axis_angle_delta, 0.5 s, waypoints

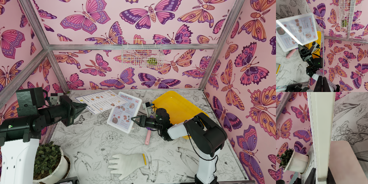R 349 21 139, 37 91 -18, 47 -35 -81, 12. L 248 222 396, 66 -62 -43, 33 -28 90, 0. Camera -130 25 852, 70 -4 -71, -4 -100 2

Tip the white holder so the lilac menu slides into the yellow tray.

right position: -1.8 0.0 3.9; rotation: 0.46 0.19 -0.86 23.3; gripper: 0.0
left position: 0.0 0.0 0.0; rotation: -0.71 0.60 0.37 0.1; gripper: 0.0
